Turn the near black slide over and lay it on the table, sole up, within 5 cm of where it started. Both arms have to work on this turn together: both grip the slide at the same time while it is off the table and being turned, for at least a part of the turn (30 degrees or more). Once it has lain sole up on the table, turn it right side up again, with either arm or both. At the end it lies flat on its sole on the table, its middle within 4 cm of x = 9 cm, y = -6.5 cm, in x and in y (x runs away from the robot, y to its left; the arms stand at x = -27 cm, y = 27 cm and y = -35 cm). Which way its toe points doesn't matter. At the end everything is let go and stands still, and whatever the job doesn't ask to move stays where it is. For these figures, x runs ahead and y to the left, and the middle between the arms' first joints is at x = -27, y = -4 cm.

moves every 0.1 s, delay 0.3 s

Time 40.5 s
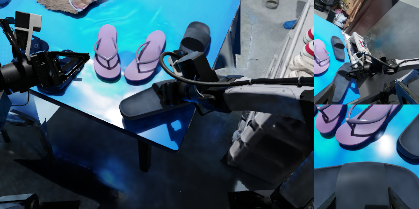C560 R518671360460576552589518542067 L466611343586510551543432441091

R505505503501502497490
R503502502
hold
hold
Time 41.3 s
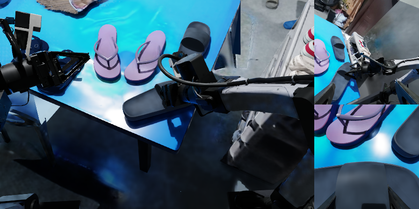C560 R520674361465577554591513540067 L466611343586510551543432441091

hold
hold
hold
R503494496
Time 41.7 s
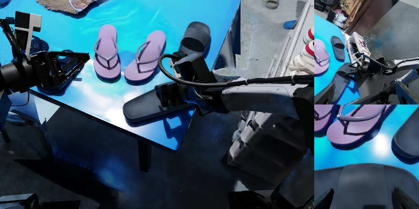C560 R519674361465577554591513540091 L466611343586510551543432441091

R505487492
R509473486
R510457483
R512444480503500503500
R513440477503500503500
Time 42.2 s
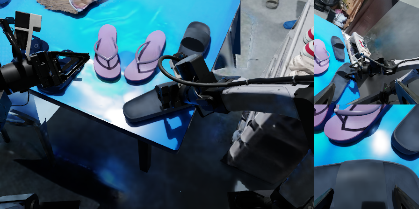C560 R520675360466578552591513540091 L466611343586510551543432441091

R508455486503500503500
R500469497504501504500
R496483503503501503500
R496486503502501502500
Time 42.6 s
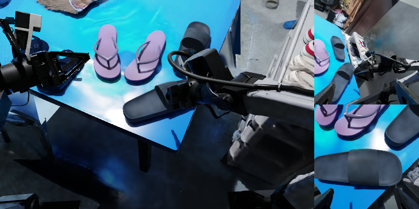C560 R526660351467579551591512541091 L466611343586510551543432441091

R497486503502501503500
R496486504502501503500
R496487504502501503500
R498489503502501503500
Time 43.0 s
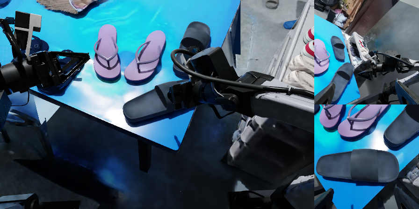C560 R527658350467579552591512541091 L466611343586510551543432441091

R499493501
R500496500
hold
hold
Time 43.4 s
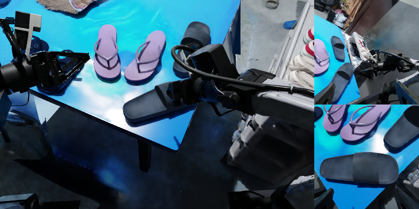C560 R526655351466577553591513541091 L466611343586510551543432441091

hold
hold
hold
hold
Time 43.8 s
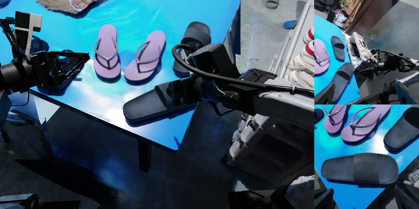C560 R526654351465577554591513540091 L466611343586510551543432441091

hold
hold
hold
hold
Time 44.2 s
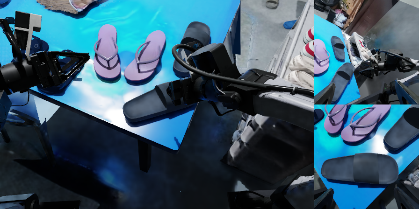C560 R526654351465577554591513540091 L466611343585510551543432441091

hold
hold
hold
hold
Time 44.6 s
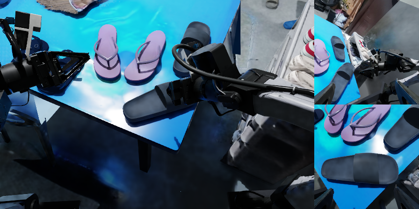C560 R526654351465577554591513540091 L466611343585510551543432441091

done
